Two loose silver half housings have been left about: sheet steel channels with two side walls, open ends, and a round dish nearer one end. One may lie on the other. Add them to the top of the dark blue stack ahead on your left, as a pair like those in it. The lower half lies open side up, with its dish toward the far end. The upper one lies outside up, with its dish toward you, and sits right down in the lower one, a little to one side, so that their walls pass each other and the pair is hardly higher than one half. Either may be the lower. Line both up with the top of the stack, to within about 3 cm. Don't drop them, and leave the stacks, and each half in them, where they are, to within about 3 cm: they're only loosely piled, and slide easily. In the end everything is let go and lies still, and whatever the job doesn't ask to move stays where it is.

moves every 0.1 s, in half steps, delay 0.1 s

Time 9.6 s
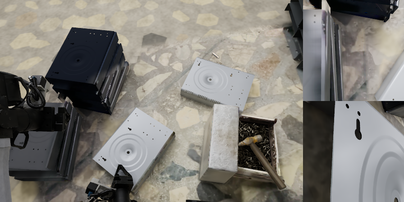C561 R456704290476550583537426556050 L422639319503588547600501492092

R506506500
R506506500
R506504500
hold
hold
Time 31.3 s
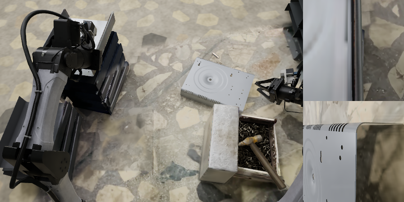C561 R597698374433543560542589483039 L449641376514575564597501477003

R466526538 L499538488
R478520533 L499528488
R486512531 L499520486
R488510531 L499514486
R488510529 L499512488
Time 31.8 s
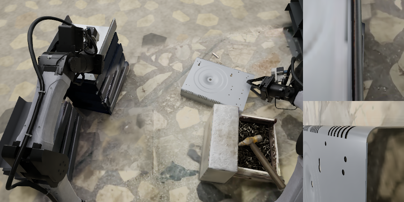C561 R591700378432544559541589482039 L449647376514576563597501477003

R488514527 L499514488
R488514527 L499516488
R488512527 L501518488
R489510525 L501514488
R493508520 L499510488
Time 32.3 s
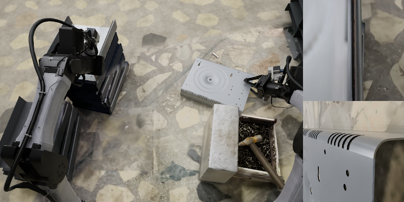C561 R588702380432544559541589481039 L448648376514576563597501477003

R497506518 L499508488
R499506518 L499508488
R499506516 L499506490
R499506516 L500504494
R499506510 L500504498
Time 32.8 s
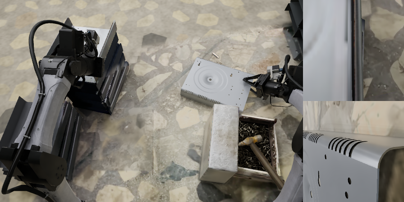C561 R588702381432544559541589481039 L448649374514577563597501477003

R498504508
R500500504
hold
hold
hold
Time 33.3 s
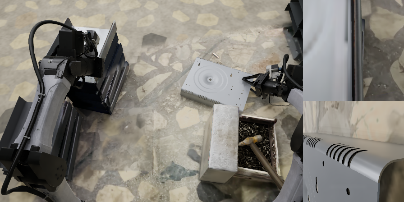C561 R588703383433545559542589481039 L448649374514577563597501477003

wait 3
R500500500500498500460 L500502500498498500530
R500500500500498500460 L500502500498498500530
R498502498500498500479 L500508498496500500518
R504518496500500492482 L504522500492500498500
R506520496499500490482 L504526502492500498500
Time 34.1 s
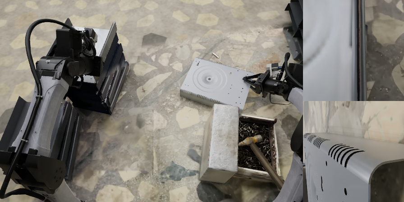C561 R587700383430541559538591482018 L448646374513574566597503478032

R506520496499500490482 L504526502492500498500
R502502498500500492490 L504500498492500498500
R498484500500500492490 L504478492492500498500
R494460504502500492490 L501438490
R490440507504502492490 L501412488
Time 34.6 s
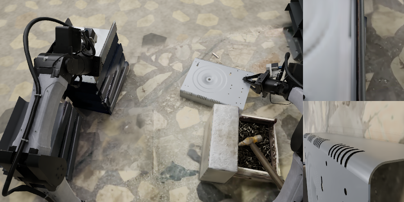C561 R587699383430542558539590482018 L447644372512578562597502478032

R481418511504502494490 L501406486507504490510
R473396516504502496490 L499412488509506483510
R461376522506502498490 L503432484510510471505
R454368527506504500484 L501442488514512461500
R452368527506506500486 L505454480511516455500
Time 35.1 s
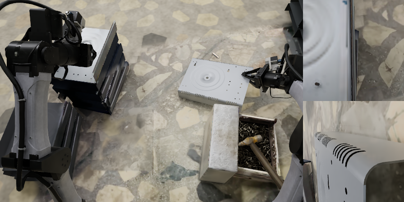C561 R583690384430545556542589481013 L447623367519572566597497475041

R454370527504506500488 L510444463513518451500
R467370518504506500491 L516444459515518449500
R481370513506508502493 L518452459515518449500
R496394506506508502500 L518472467506516460500
R500384502510506507500 L516486471502516462500
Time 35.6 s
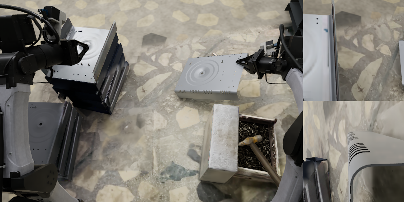C561 R574674388431547555544588481004 L445611363541555573591476467041

R496362498515504513500 L515490477504514462500
R490352495517502519500 L509492475504512462500
R471340488524496527497 L510488469504512462500
R467346484524492529497 L510490471500512470500
R465352478520490531497 L509498477495510480500
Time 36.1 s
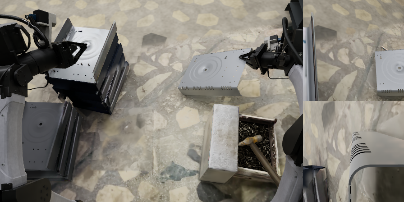C561 R576669390436549559548586481003 L445608360555540574583461460041

R464360472516490531497 L507502486495506486500
R464358472516490529497 L503504490495504490500
R464360472516488529497 L502506492496502492500
R464358472518488529497 L500504492498502494500
R464362472518488529497 L500504492
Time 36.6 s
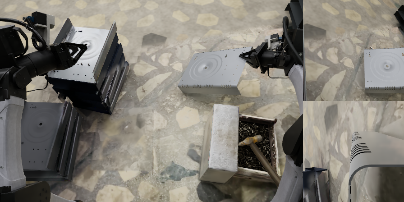C561 R576668391436548559547586481003 L446607359559538572579455459041

R450344467524484533497 L499496490503504488500
R440348464524480537497 L501490486507506480500
R427374458520476537497 L503492480504508474500
R419418453508472540497 L507496476500510470500
R417456455496470538497 L507496476498510466500
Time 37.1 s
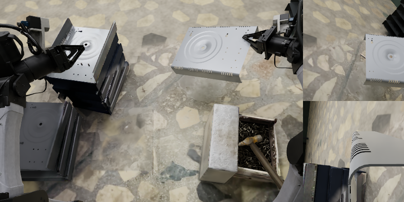C561 R569639389429526565538592505003 L445605357564528572574450454041

R440494466486476531497 L507500482494508474500
R444496463486476529497 L509502477492510474500
R444482461494478526497 L511498477496512472500
R435464456498476526497 L508498473496512470500
R445472457491478523497 L509502477490510475500
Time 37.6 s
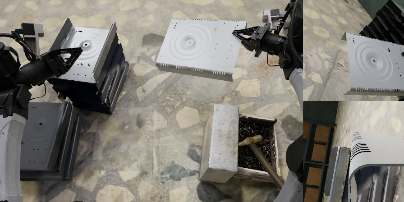C561 R558629385419510557524596517003 L445603353571513569561441448041

R443472453491476521497 L511502477488512475500
R445478455493476520497 L513500479490514475500
R441480455495478520497 L513502475488516471500
R454496465487482517497 L511504479487512477500
R452496465487482515497 L513506479483512477500
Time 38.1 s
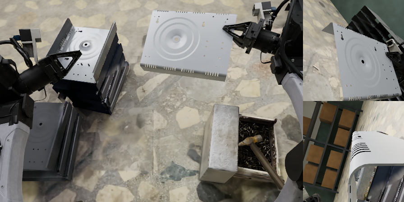C561 R545617376411496545511595531003 L446601348578501563547433443041

R452492465493484514497 L517502481484514475500
R446486463497484514497 L519500479484518473500
R458498474491490513497 L515506485481514477500
R458496474491490513497 L519510487475516477500
R463496478495494512497 L523506489477516479500
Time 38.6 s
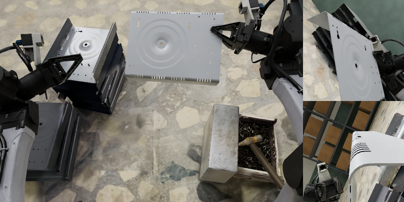C561 R534608366406487531501591541003 L448600343583493555532426441041

R461496482495494512497 L525504488479516479500
R465500488491496513497 L524506493479514481500
R472504494491500513497 L522508497479514483500
R480508501489504511497 L520510503481512485500
R487510509487506511497 L516512507481510487500
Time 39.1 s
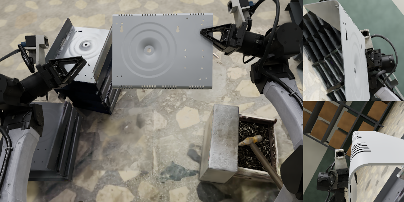C561 R525602358404481519493586550003 L451598340587487547519420443041

R491512515487508511497 L515518513479508487500
R493512518487508511497 L513520515481506489500
R493514520487508511497 L511520517483504491500
R495514522487510511497 L509520517487504491500
R493514522487510511497 L509518517490504493500
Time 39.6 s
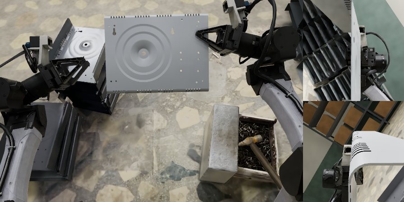C561 R522600354403478515489584554003 L453597338589485544513417446041

R495516524485510511497 L509520519486504493500
R500516528485512511497 L509520521488502493500
R504520532483512509497 L507518520492500494500
R506520534483514509497 L505518520492500496500
R508520534483514509497 L503516522492498496500
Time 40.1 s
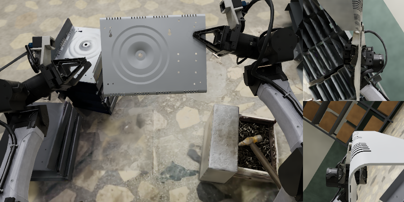C561 R520599353403477512488583555003 L453597338589484542510415448041

R508520534483514509497 L503516522494498496500
R508514534485514509497 L501512518
R506506530489512509497 L499506512
R505502524492510506497 L498500508
R505504518494508504497 L498498504
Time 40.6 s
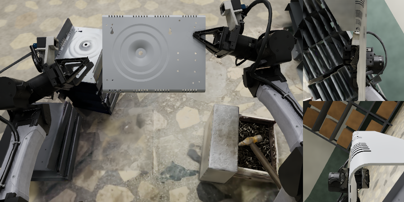C561 R521601355404476517487585550003 L454600341589485542509414451041

R503508512496504502497
R500508508
R500504504
R498504502
R498504502
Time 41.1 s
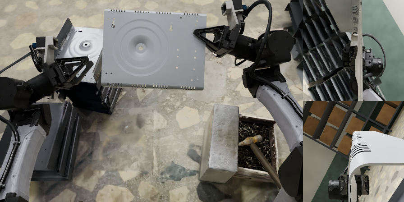C561 R521601357406474520487586549003 L454600341589484543509414450041

R500504502
R500504502
R498504502
R500504502
R500504502
R498504502
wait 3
R500496496
R500494496
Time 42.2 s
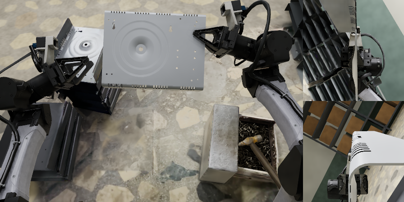C561 R521602357405475520487587548003 L454600341589484543509414450041

R500494498
R502494498
R502496498
R500496498 L512496505
R500496498 L525494513
R500496498 L541488520
R500496498 L547474523508498502500
R502496498 L552460525514496501500
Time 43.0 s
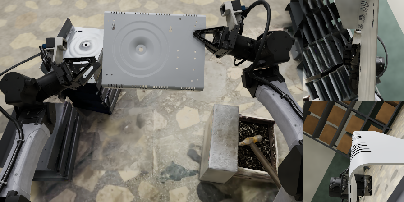C561 R521602357405475520487587548003 L459603344590487542507410456041

R502496498 L552454525518494501500
R500496500 L546458525516494501500
R500496498 L540462526514494501500
R502496498 L523464517514494501500
L511466509514494501500
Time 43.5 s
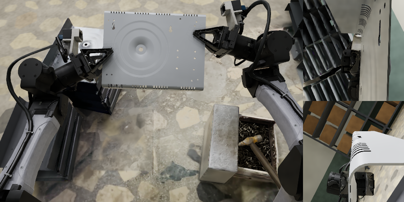C561 R521602357405475520487587548003 L469601348590486541507411455041

L500468502512494501500
L500470500510496501500
L502470498510498499460
L502470496510498499460
L500480498506498500484
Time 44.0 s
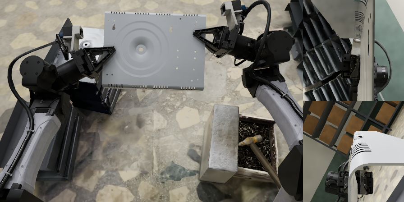C561 R521602357405475520487586549003 L470598349589485542508413451010

R498498496 L498494502
R498498498 L498494502
L498494502
R498498498502500500537 L498496502
R498498496502500500537 L498496502
